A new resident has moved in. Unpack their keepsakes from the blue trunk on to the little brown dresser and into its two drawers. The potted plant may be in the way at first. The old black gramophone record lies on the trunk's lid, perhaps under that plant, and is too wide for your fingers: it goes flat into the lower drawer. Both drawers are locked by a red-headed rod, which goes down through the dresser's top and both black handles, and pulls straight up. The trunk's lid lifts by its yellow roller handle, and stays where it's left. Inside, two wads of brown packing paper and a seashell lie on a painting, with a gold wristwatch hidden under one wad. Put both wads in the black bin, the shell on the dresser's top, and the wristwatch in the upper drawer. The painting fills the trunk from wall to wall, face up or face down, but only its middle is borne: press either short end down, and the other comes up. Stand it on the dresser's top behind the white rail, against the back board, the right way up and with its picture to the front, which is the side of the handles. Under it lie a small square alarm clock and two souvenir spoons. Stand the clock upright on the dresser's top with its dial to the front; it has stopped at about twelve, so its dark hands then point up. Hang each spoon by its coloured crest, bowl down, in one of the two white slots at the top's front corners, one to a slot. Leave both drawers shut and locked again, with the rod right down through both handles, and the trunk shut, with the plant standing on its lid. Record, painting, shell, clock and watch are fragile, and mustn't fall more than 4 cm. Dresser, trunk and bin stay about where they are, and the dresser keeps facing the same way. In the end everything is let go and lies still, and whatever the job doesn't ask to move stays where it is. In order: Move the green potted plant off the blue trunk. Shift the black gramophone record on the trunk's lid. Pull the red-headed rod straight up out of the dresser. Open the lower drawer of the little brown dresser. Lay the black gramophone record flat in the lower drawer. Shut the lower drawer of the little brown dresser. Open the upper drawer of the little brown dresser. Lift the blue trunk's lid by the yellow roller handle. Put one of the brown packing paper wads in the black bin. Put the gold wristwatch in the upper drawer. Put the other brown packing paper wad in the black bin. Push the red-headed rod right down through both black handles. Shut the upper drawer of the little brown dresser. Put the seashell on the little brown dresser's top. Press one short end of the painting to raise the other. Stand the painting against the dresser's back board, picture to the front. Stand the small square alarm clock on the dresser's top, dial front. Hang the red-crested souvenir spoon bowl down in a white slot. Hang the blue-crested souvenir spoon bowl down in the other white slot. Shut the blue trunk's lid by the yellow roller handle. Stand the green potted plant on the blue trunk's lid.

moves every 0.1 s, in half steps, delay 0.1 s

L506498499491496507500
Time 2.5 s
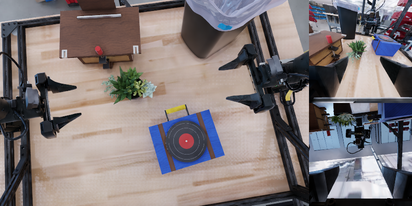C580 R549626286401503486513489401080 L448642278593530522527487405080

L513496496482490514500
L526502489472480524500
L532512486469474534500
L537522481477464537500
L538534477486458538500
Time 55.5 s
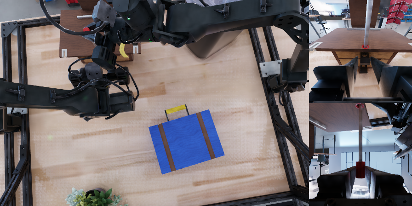C580 R459617317409537517482500402017 L460655316494537593600500506023

L502500498500500500487
L500500500500500498488
L500500500500500500492
L500500498500500500492
L500500500500500500492
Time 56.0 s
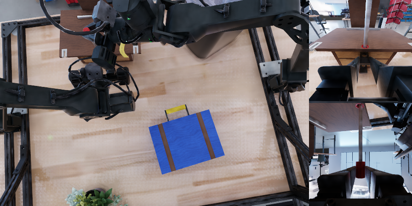C580 R459617317409537517482500402017 L460655316494537593600500506022

hold
hold
hold
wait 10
L502500484496500499490
L502500468
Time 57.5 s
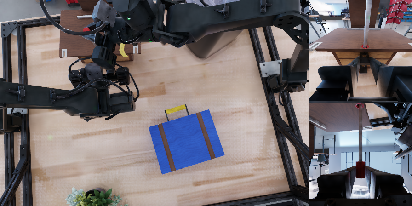C580 R459617317409537517482500402017 L460655315494537593600500506022

L507500452492502499490
L505502448490502499490
L505502438488500498490
L506500430488500498490
R500522500 L506502426488500498490
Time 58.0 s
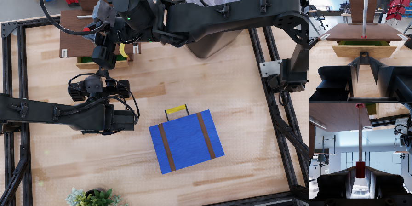C580 R459617317409537517482500402017 L461655301495544590600500506022

R498538500 L506502426488500498490
R498550502 L505500436490500499490
R498546500 L505500448490500499490
R498530498 L502500472
R498522498 L501500492
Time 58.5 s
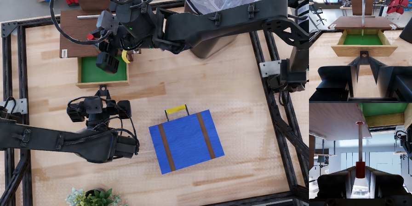C580 R459627317409537517482500402017 L462655287495551586600500506022

R500512500500500500518 L502502500500500500520
R500506500500500500518 L500500500500500500520
R500504500500500500514 L500500498500500500515
hold
hold
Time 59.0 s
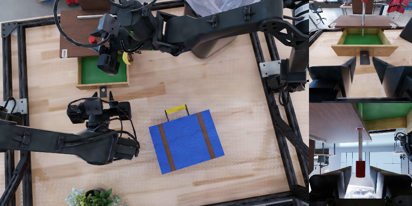C580 R459628317409537517482500402034 L462655287495551586600499506040

hold
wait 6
R523492495 L501486478500502500500
R544486490 L504474456500504500500
R566492479497496494500 L507466450498518502500
R575500468495490489500 L508468461497528504500
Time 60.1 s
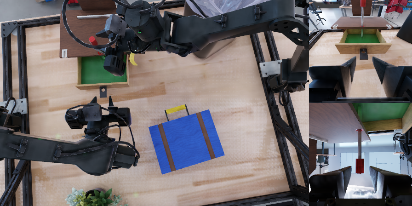C580 R466626315409538516483500402034 L462651281499551586600500502040

R586520450493482481500 L508470469495542505506
R592534434489474474500 L510470473495550505506
R597540427486472470500 L509468477495554507507
R597540427486470470500 L510468475495554507500
R599542427486470472500 L510468475495556505505
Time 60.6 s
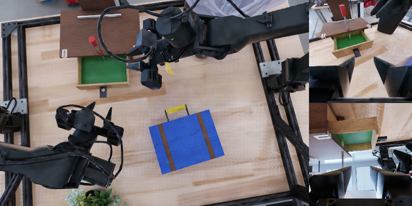C580 R490632300418557493502490400034 L465643274531556577592505460049

R599542427486472472500 L510468473495558505500
R599540427486472472500 L512466471495560507506
R599538429488472470500 L510464469495562509500
R590534434488474474500 L511462467493568509506
R581530441489476476500 L511460465493570507500
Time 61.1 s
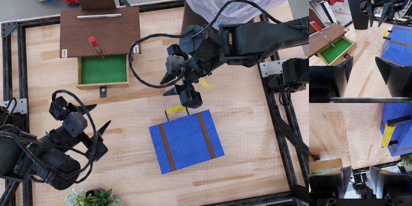C580 R514641282439572468521476405034 L468634266561563548557506418056

R561522456490482482500 L511462465493570507500
R545516468494488487500 L509462465495570507500
R523508483497494494500 L509462467495566507500
R507500495 L506464471495560507500
L505474477495544505500
